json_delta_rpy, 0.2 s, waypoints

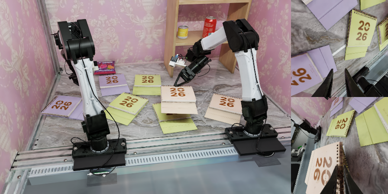R 305 -66 89, -29 78 -55, 77 -15 -62, 16. L 298 352 108, -11 -36 -93, -49 -79 37, 28. Camera -635 224 657, 83 -12 -55, -14 -99 0

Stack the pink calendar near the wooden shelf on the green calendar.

{"right": {"position": {"x": -18.5, "y": 30.6, "z": 2.1}, "rotation": {"roll": 0.2, "pitch": 0.0, "yaw": 6.3}, "grip": 0.00}, "left": {"rotation": {"roll": 0.0, "pitch": -0.1, "yaw": 0.0}, "grip": 0.30}}
